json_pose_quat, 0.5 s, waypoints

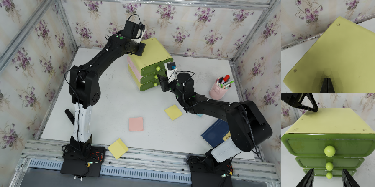R 388 -50 194, 82 51 -26, 53 -85 0, 43. L 526 87 240, 68 -27 -68, -38 -93 -1, 0. Camera -196 28 875, 56 3 -83, 9 -100 2
{"right": {"position": [0.388, -0.050, 0.194], "rotation": [0.167, -0.763, -0.216, -0.585], "gripper": 0.043}, "left": {"position": [0.526, 0.087, 0.240], "rotation": [0.072, 0.900, -0.177, 0.392], "gripper": 0.000}}

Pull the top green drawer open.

{"right": {"position": [0.434, -0.026, 0.186], "rotation": [0.162, -0.773, -0.214, -0.575]}, "left": {"position": [0.521, 0.089, 0.227], "rotation": [0.073, 0.909, -0.182, 0.369], "gripper": 0.001}}
